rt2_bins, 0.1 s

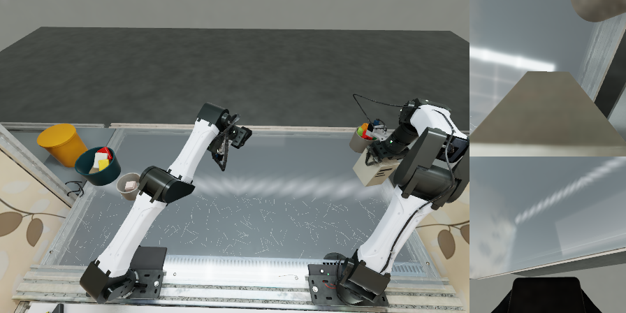R -501 -4 94, -42 29 -86, -57 -82 0, 50. L -393 500 110, -12 -2 -99, -22 98 0, 68. Camera 119 3 715, -65 -2 -76, -3 100 0

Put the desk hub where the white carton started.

0 123 119 127 128 128 134 164 128 128 126 128 129 126 114
